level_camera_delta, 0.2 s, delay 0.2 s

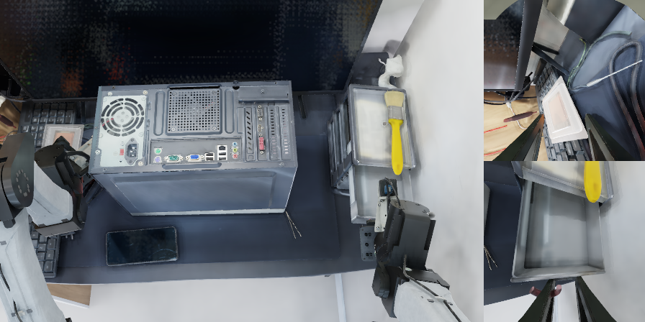R 280 815 195, 22 80 56, 97 -25 -3, 29. L -396 897 395, -28 53 80, 51 79 -34, 61. Camera 952, 0 93 38, 100 0 0

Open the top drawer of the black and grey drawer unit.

R496499502501501503494 L501507497498500499499
